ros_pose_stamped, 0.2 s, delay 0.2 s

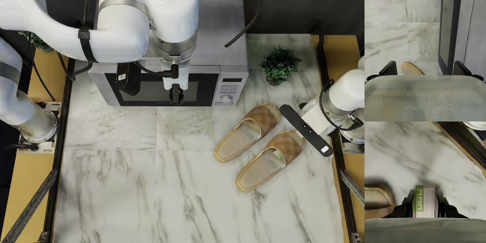R -25 -343 84, 0 -2 -100, -77 -64 1, 27. L -1 65 327, 1 0 -100, 100 0 1, 88. Camera -321 50 972, 33 0 -94, 0 -100 0
right_pose: {position: {x: -0.0253, y: -0.3432, z: 0.0843}, orientation: {x: 0.905, y: -0.426, z: 0.005, w: 0.008}}
right_gripper: {position: 0.0273}
left_pose: {position: {x: -0.0008, y: 0.0650, z: 0.3274}, orientation: {x: 0.708, y: 0.706, z: 0.002, w: 0.003}}
left_gripper: {position: 0.0884}

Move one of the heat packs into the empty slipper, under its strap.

right_pose: {position: {x: -0.0285, y: -0.2533, z: 0.1155}, orientation: {x: 0.904, y: -0.427, z: 0.001, w: 0.000}}
right_gripper: {position: 0.0133}
left_pose: {position: {x: -0.0011, y: 0.0652, z: 0.3275}, orientation: {x: 0.708, y: 0.706, z: 0.002, w: 0.004}}
